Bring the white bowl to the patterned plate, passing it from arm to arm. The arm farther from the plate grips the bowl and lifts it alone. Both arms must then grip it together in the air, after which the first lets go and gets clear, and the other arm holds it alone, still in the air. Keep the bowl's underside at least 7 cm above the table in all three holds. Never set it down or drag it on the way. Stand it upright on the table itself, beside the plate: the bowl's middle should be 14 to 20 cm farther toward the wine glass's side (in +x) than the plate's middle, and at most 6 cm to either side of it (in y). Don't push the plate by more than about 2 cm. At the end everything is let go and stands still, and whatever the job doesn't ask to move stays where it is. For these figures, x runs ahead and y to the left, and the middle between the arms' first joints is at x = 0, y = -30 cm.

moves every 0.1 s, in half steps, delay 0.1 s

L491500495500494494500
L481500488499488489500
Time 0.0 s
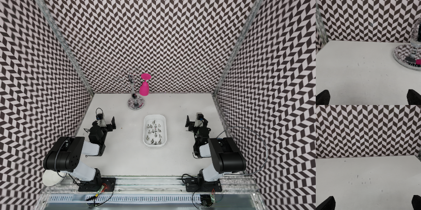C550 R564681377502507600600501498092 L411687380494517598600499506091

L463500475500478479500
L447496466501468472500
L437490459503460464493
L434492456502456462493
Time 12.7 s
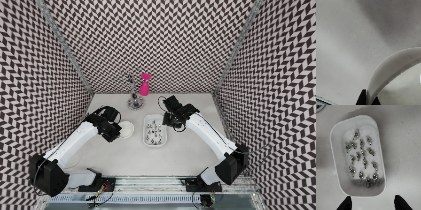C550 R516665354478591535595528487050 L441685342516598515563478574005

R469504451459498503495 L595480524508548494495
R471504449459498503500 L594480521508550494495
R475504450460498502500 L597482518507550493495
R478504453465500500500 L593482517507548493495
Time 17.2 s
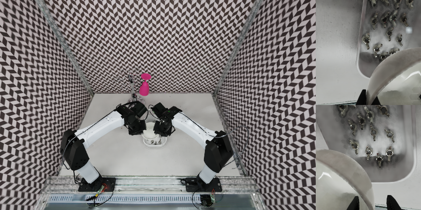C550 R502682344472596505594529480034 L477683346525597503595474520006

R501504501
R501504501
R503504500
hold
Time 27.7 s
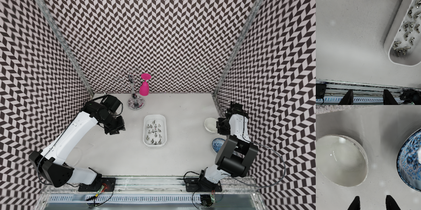C550 R601688354500597524492524403032 L450664340524597508590474535036

R502480507508500497500
R500490506
R502498504
R502502504
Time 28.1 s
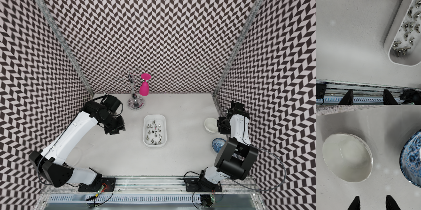C550 R601685354501596527492527404032 L450664340524597508590474535036

hold
hold
hold
hold
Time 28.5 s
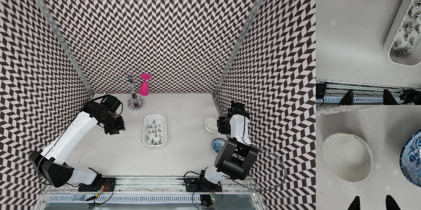C550 R601685354501596527492528404032 L450664340524597508590474535036

hold
hold
hold
hold
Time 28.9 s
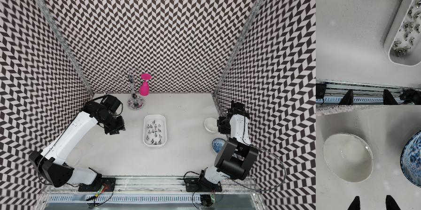C550 R601685355501596528493528404032 L450664340524597508590474535036

hold
hold
hold
hold
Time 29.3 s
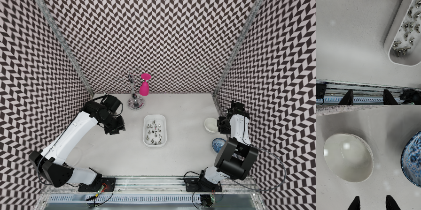C550 R601685355501596528493528404032 L450664340524597508590474535036

done
